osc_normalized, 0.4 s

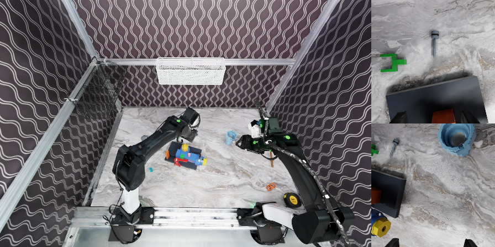R 284 -230 220, 42 32 -85, -6 -92 -38, 55. L 379 36 174, 43 -18 -88, -47 -88 -5, 49. Camera -104 45 890, 62 1 -79, 1 -100 0

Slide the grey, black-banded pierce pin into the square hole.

[0.000, 0.000, 0.000, 0.000, 0.000, 0.000, -0.20, 0.190, -0.068, -0.303, 0.032, 0.094, -0.025, 0.10]
